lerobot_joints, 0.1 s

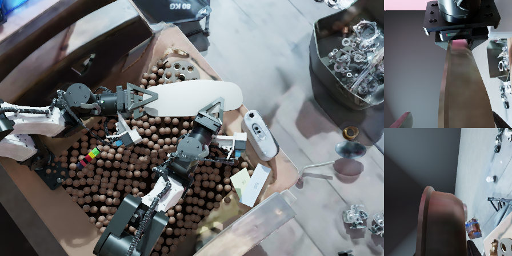R joints 16 102 36 59 -1 90, 453 -69 155, 95 29 -11, -10 -4 -99, 34. L joints -12 83 15 68 27 90, 336 49 180, 77 -63 0, 0 0 -100, 70. Camera 214 -218 1123, 15 16 -98, 72 -69 0
{"right_j1.pos": 15.7, "right_j2.pos": 101.7, "right_j3.pos": 36.5, "right_j4.pos": 59.0, "right_j5.pos": -1.0, "right_j6.pos": 89.6, "right_grip.pos": 36, "left_j1.pos": -11.9, "left_j2.pos": 82.9, "left_j3.pos": 15.3, "left_j4.pos": 67.5, "left_j5.pos": 27.0, "left_j6.pos": 90.1, "left_grip.pos": 74}

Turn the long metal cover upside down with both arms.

{"right_j1.pos": 15.0, "right_j2.pos": 101.6, "right_j3.pos": 35.2, "right_j4.pos": 65.1, "right_j5.pos": -0.7, "right_j6.pos": 90.1, "right_grip.pos": 16, "left_j1.pos": -10.9, "left_j2.pos": 77.1, "left_j3.pos": 16.9, "left_j4.pos": 55.4, "left_j5.pos": 29.6, "left_j6.pos": 91.8, "left_grip.pos": 87}
